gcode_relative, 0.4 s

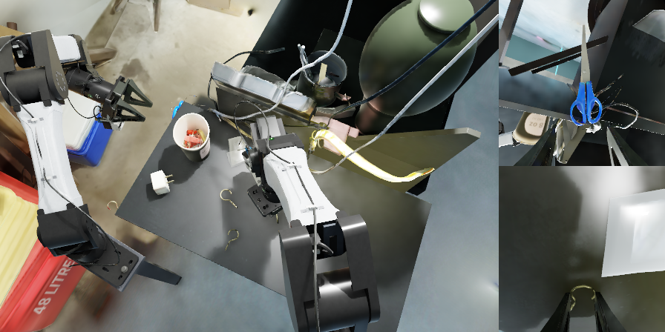R 277 -31 14, -4 -10 -99, 88 -47 1, 27. L 338 383 -26, 21 -90 -38, 87 35 -35, 55. Camera 65 -83 807, 31 18 -93, 50 -87 0

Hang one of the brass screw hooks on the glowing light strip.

T1 G91 G1 X1.5 Y-15.4 Z30.9 A7.8 B-11.5 C7.1 S22.0
T2 G91 G1 X0.0 Y0.0 Z0.0 A0.0 B0.0 C0.0 S55.6
